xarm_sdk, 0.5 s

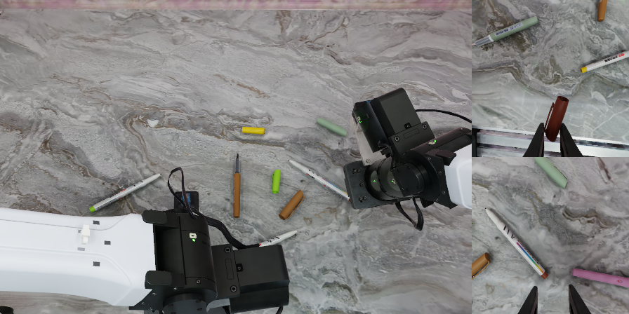R 271 -190 57, 42 7 -90, 22 -98 2, 29. L 97 70 83, 33 8 -94, 8 -99 -6, 15. Camera -111 0 724, 54 2 -84, 2 -100 -1
right.set_servo_cartesian([271.4, -189.9, 56.9, 178.4, -25.4, 13.3])
right.set_gripper_position(267)
left.set_servo_cartesian([96.7, 70.0, 83.2, -176.4, -19.4, 3.6])
left.set_gripper_position(135)

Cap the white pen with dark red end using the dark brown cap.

right.set_servo_cartesian([280.9, -159.8, 54.4, 180.1, -29.3, 40.6])
right.set_gripper_position(271)
left.set_servo_cartesian([149.1, 80.4, 96.2, -172.5, -20.1, -25.9])
left.set_gripper_position(1)
